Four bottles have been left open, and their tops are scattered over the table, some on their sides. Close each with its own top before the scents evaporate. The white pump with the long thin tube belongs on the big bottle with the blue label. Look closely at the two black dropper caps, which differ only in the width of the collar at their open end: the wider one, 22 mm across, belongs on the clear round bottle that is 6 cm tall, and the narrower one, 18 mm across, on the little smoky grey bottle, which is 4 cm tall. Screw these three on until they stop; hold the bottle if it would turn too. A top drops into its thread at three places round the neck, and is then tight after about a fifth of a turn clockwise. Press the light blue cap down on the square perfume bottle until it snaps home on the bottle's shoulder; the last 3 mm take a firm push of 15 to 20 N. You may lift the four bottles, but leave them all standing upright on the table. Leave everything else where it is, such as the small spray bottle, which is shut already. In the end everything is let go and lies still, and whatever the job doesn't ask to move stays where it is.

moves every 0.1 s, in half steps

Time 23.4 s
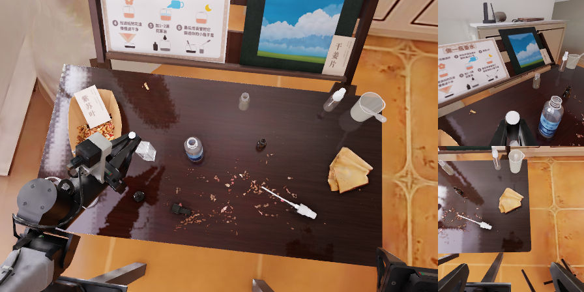C575 R574626245507583555599500487092 L465652296562513577578501437014

L493540493492498501500
L492542491492498501500
L494546489492498501500
L492548489492498501500
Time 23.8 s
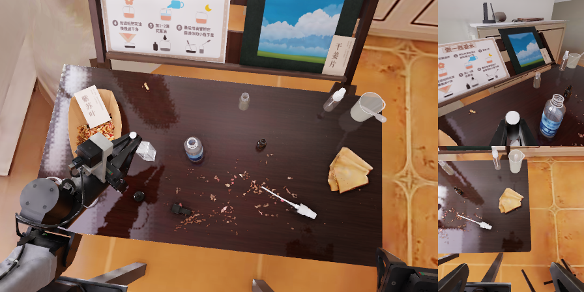C575 R574626245507583555599500487092 L465654297562512577578501437014

L492544489492498501500
L492536489492498501500
L492532489494498501500
L492534489492498501500
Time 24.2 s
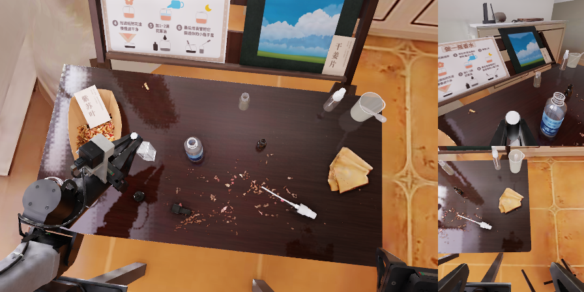C575 R574626245507583555599500487092 L465655297562511577578501437014

L492538489490498502500
L492534487490498502500
L492534487488498502500
L492536487488498502500
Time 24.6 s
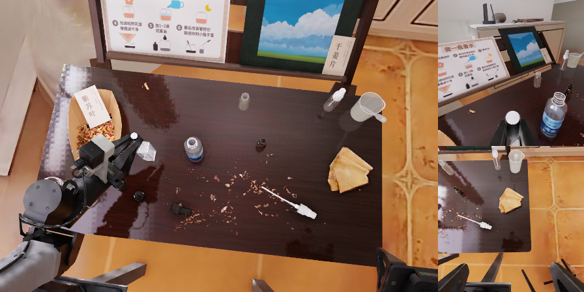C575 R574626245507583555599500487092 L465655297562511577578502437014

L492536487488498504500
L492536487488498504500
L492536487488498504500
L492536487488498502500
L492536487488498502500
L492532489490498502500
L495528493490498502500
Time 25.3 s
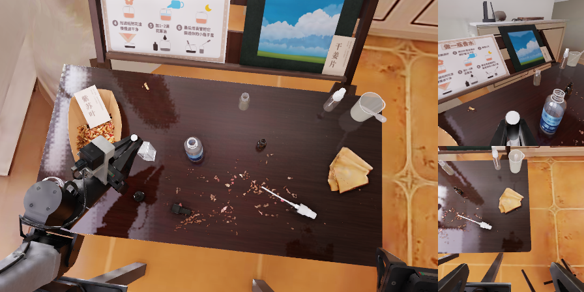C575 R574626245507583555599500487092 L465657296562512577578501437014

L495526493490498502500
L495526493490498502500
L495526493490498502500
L495526493490498504500
L495526493490498502500
L495526493492498501500
L495526493492498501500
L495524495492498501500
L495518497494498501500
L495516497
L495516497
L495516497
L495516497
L495516497
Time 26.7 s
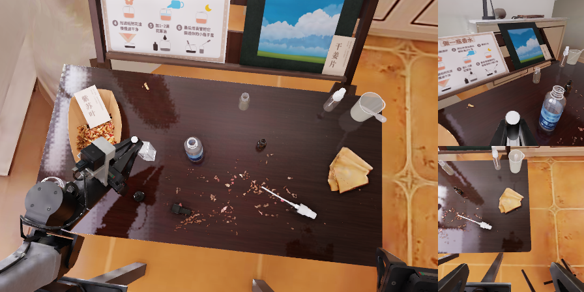C575 R574626245507583555599500487092 L464658296562514577578500437014

L495514497
L496510499
L496506501
L498506500
L498506500
L498506500
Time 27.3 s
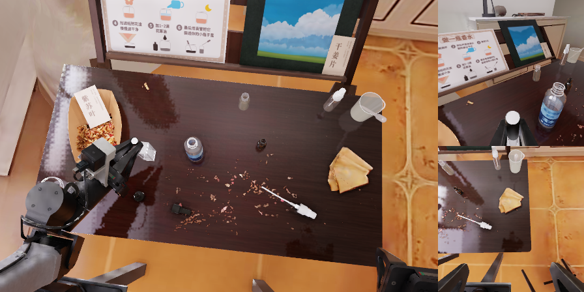C575 R574626245507583555599500487092 L464659295562515577578499438014

L498504500
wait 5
L498506500
L498508500
L500512500500502500500
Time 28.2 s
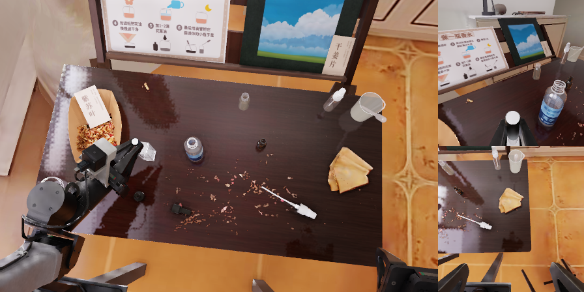C575 R574626245507583555599500487092 L464661295562516577578499438014

L500514500
L500514498
L501518496
L501522494
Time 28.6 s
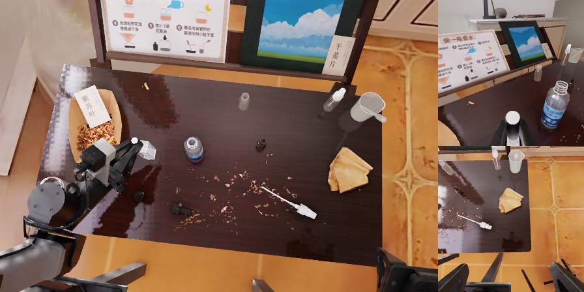C575 R574626245507583555599500487092 L464661296562512578578501438014

L501522494494502503500
L501522494492502503500
L501522494490502504500
L501522494490502504500
L501522494490502504500
L501522494490502504500
L501522494490502504500
L501522494490502504500
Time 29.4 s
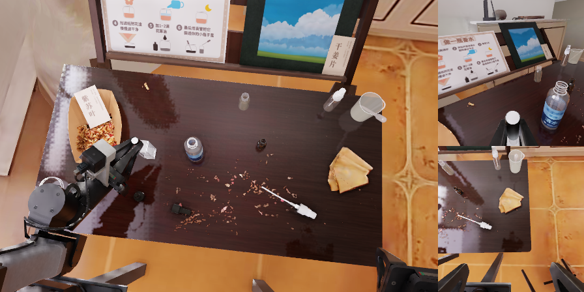C575 R574626245507583555599500487092 L464661296562512578578501438014

L501522494490502502500
L499522494490502502500
L499522496490502504500
L499522496490502504500
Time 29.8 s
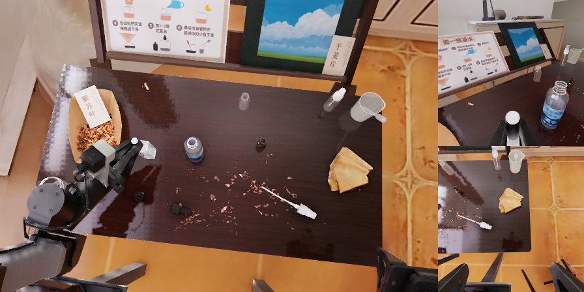C575 R574626245507583555599500487092 L464661296562512577578501437014

L501522496490500504500
L499522496492500503500
L499522496492500503537
L501520496492500503537
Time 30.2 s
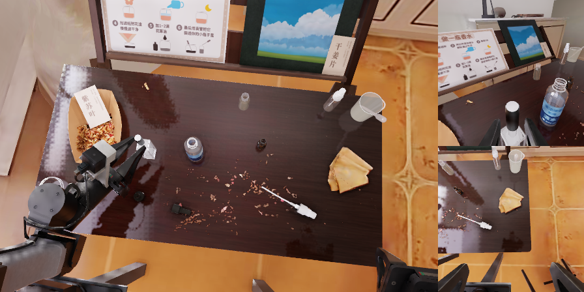C575 R574626245507583555599500487092 L464663295562514577578499437039

L502514498494500503522
hold
L503494504
L503490504
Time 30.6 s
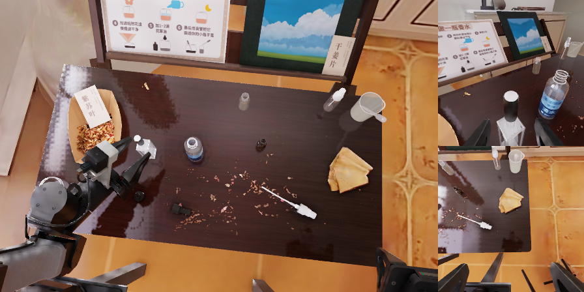C575 R574626245507583555599500487092 L464665295562518576578497437050

L497482494506502499500
L493476485506506499500
L481460469506506501500
L473448458506506501500
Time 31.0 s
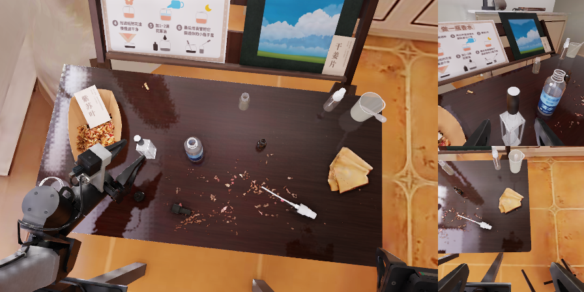C575 R574626245507583555599500487092 L460661292562516577578498438050

L479456461494504503500
L491482467475502506500
L495512485453496510500
L492514503443488513500
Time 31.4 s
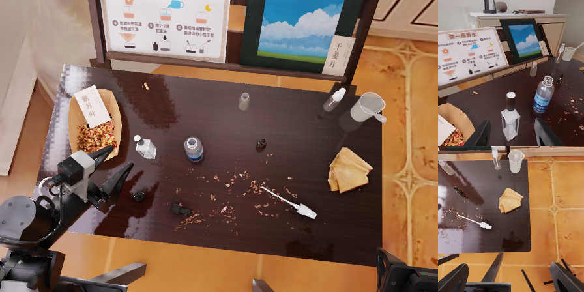C575 R574626245507583555599500487092 L458655288561522576579495439050

L493514509442486518500
L497514505443486522500
L498510500447488525500
L496502499450488527500
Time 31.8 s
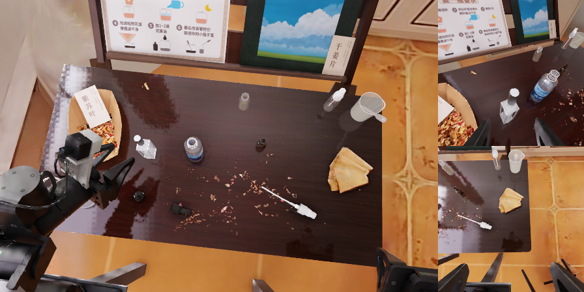C575 R574626245507583555599500487092 L458655289554547569582485445050

L494500499452488528500
L492496499452490530500
L491494497455492532500
L491490497457494531500
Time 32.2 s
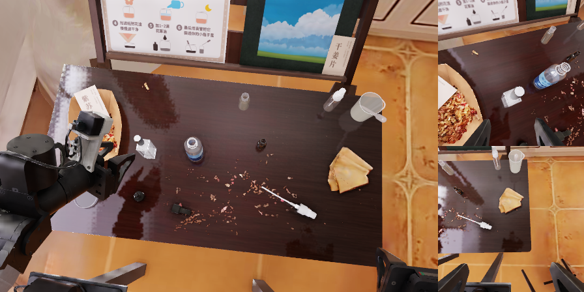C575 R574626245507583555599500487092 L458655290544570556587484453050

L493488493459494531500
L493488493459492531500
L495486493461494533500
L492486491461496535500
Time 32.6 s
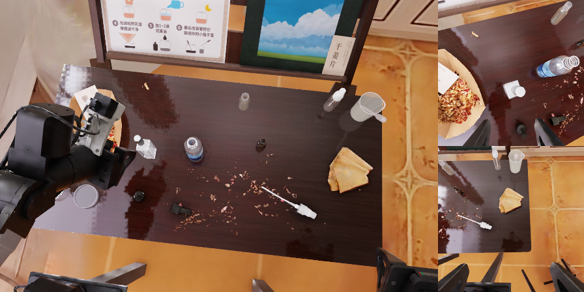C575 R574626245507583555599500487092 L458653290532586540589487457050

L490484491462498539500
L490484489462500541500
L490486487462502541500
L488486486462502543500
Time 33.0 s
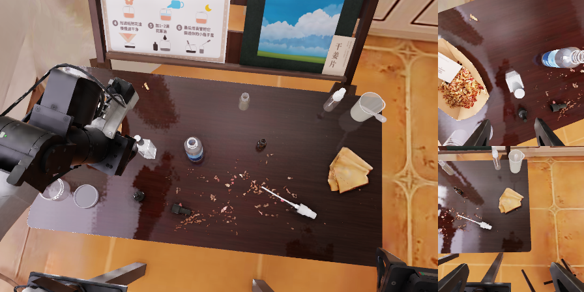C575 R574626245507583555599500487092 L459652291517596522590494457050

L485486484465504544500
L485484484465506544500
L491494481466506538500
L497504484466506530500
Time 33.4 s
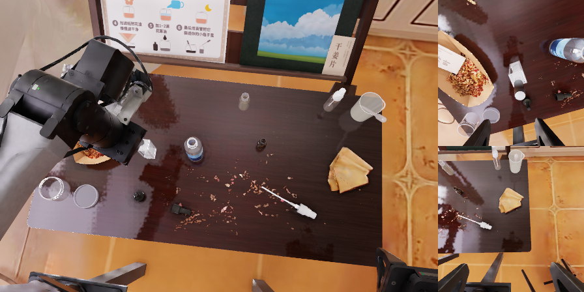C575 R574626245507583555599500487092 L460651293501600506589502454050

L502510488475504520500
L505508495484502513500
L508504501493502505500
L513502506
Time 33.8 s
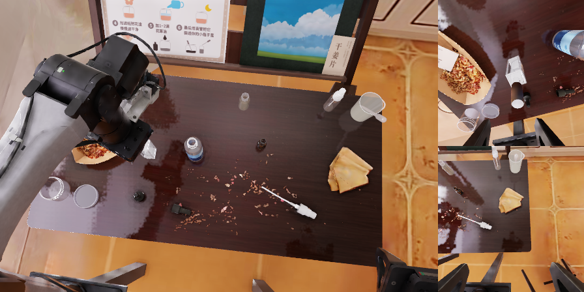C575 R574626245507583555599500487092 L461654293497600498588502453050

L513502508
L516502510500500500500
L518502513500500498500
L521502515
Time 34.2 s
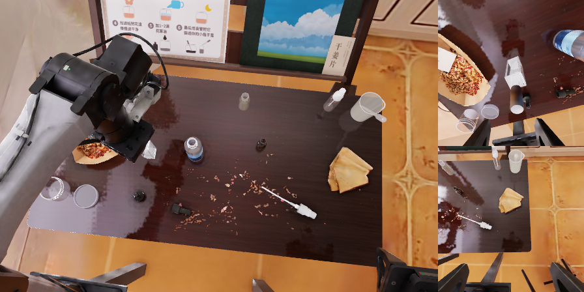C575 R574626245507583555599500487092 L461655293496600497588502453050

L519500517
L517494517505502495500
L517484517509502492500
L517484517509502492500
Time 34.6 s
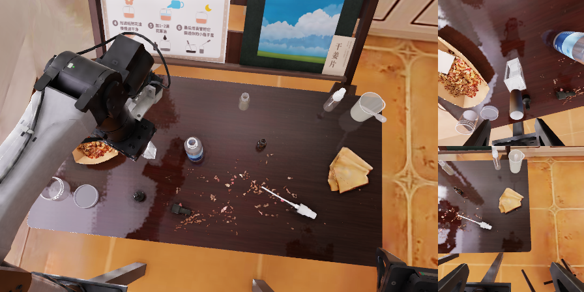C575 R574626245507583555599500487092 L462656293496600496588501453050

L515484516509502494500
L514484514507502495500
L514484514507502495500
L514484514507502495500
L514484514507504495500
L514484514508504497500
L514484514508502497500
L514484514508502497500
L512484514508502497500
L512484514508502497500
L512484514508502497500
L512484514508502497500
L518480521511504494500
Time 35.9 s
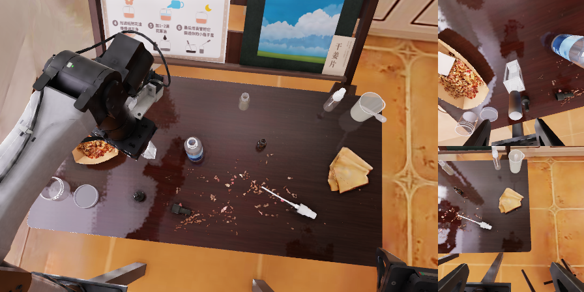C575 R574626245507583555599500487092 L462655294497600497588501453050

L523478527515504493500
L514498512510504496500
L508514499502504498500
L500524490498502500500
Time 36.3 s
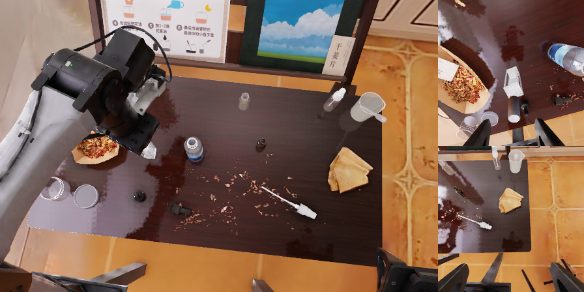C575 R574626245507583555599500487092 L464655296499600501588501453050

L497528482
L500522486496502501500
L500516490
L503512495
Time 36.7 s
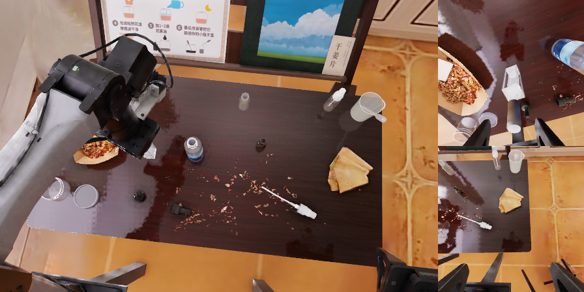C575 R574626245507583555599500487092 L463658295498600499588501453050

L503518493
L503516493
L504512497
L502508502502500500500
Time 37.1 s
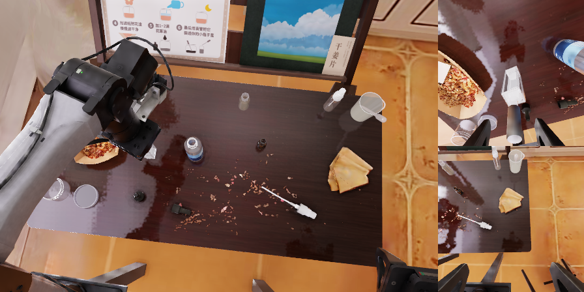C575 R574626245507583555599500487092 L463660295498600499588501453050

L502506500
L502506498
L501506496
L499506496
L499506496
L499506496
L499506494
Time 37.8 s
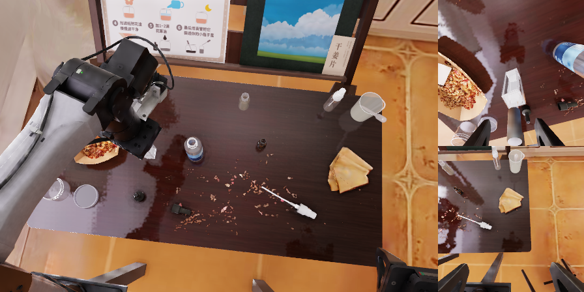C575 R574626245507583555599500487092 L464660296499600500588501453050

L499506494
L499504496
hold
hold
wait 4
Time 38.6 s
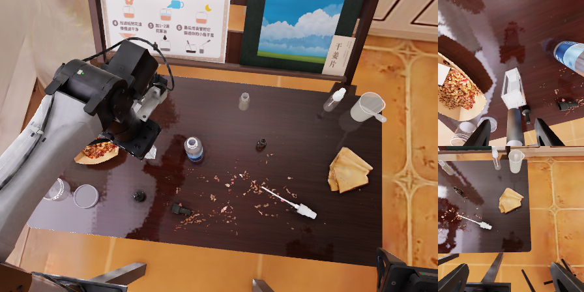C575 R574626245507583555599500487092 L463661295498600499588501453050

hold
hold
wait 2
L500498500502500500494
L500498500502500500494
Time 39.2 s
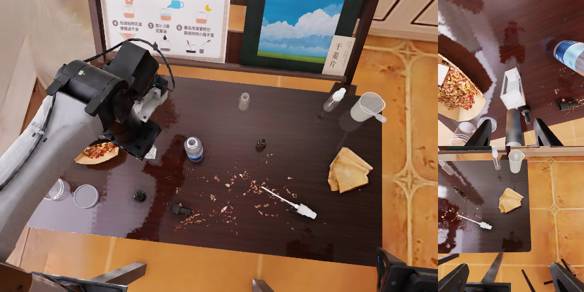C575 R574626245507583555599500487092 L464662295498600499588501452046

L500498500502500500488
L500496500502500498488
L500496500502500498488
L500494500502500500488
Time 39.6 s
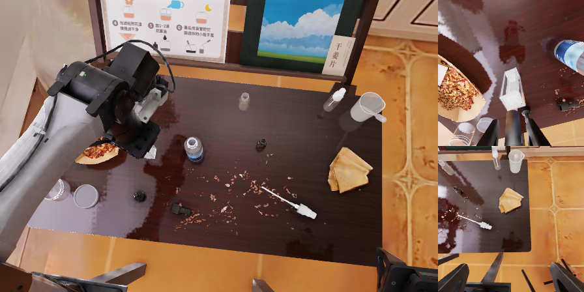C575 R574626245507583555599500487092 L464662295498600499588501452029

L500492500502500500488
L500492500502500500488
L500492500502500498488
L500492502502500498490
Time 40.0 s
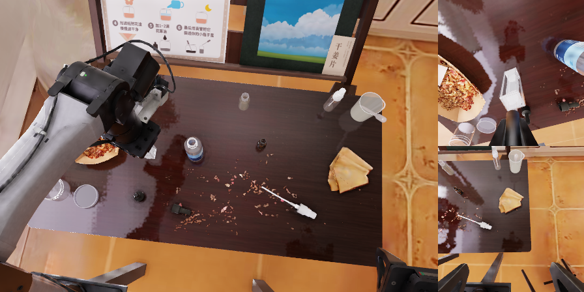C575 R574626245507583555599500487092 L464662295498600499588501452014

L500492502502500500492
L500492500502500500495
L498492502502500500495
L500496500502500498504
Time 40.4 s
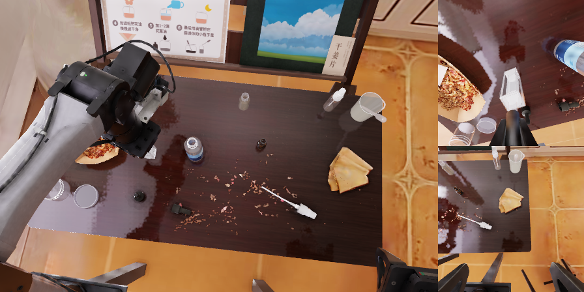C575 R574626245507583555599500487092 L464662295498600499588501452014

L500500500
L500506500
L500510500
L500512500
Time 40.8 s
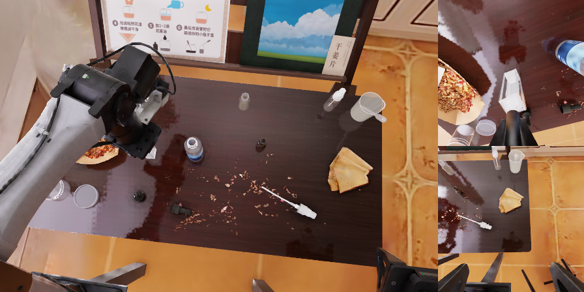C575 R574626245507583555599500487092 L464664295498600499588501452014

L500508502
L500506502
L502506502
L502504502
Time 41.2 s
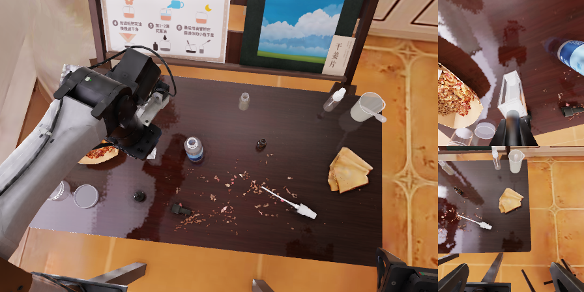C575 R574626245507583555599500487092 L464666295498600499588501452014

hold
hold
hold
L500502498
L500504498
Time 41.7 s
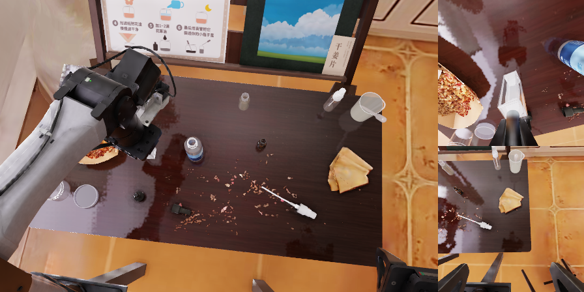C575 R574626245507583555599500487092 L464666295498600499588501452014

L500512498
L500518498
L500526500
L500532500
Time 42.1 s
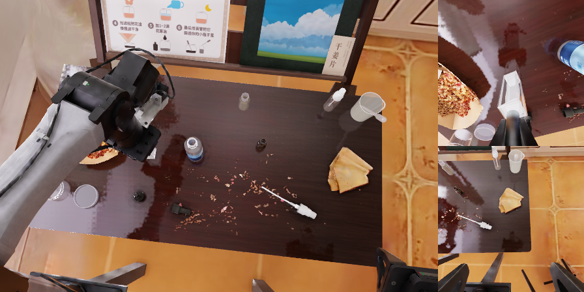C575 R574626245507583555599500487092 L463666295499600501588501452014

L500534500
L502536502
L502536502
L502536502494500503500
